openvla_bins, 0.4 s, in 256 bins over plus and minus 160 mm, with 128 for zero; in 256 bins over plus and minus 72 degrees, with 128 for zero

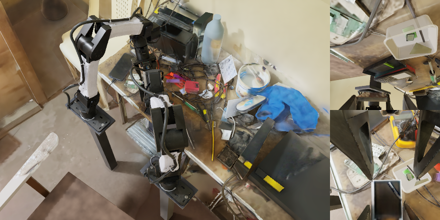R -72 -97 1351, -22 -26 94, 96 -24 15, 35. L -78 -144 1369, 17 86 49, 95 -27 15, 48. Camera 1211, 1 -50 -87

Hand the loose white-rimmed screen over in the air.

128 128 128 128 128 128 86 128 128 129 128 128 128 135
